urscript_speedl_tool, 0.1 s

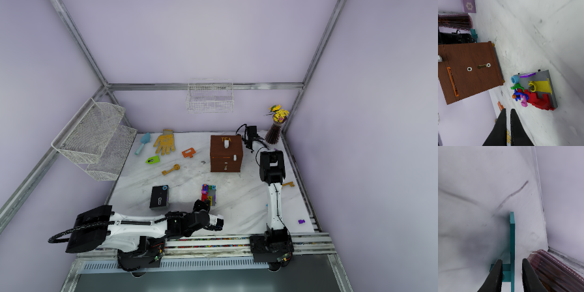R 246 865 735, 25 72 65, 33 -69 64, 22. L -51 786 274, 40 55 74, -26 84 -48, 4. Camera 904, 0 78 63, 100 0 0

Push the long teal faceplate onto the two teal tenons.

speedl(in_tool([-0.003, 0.004, 0.019, 0.00, 0.00, 0.00]), a=5) # right
rq_move(194) # right
speedl(in_tool([0.000, 0.000, 0.000, 0.00, 0.00, 0.00]), a=5) # left
rq_move(245) # left
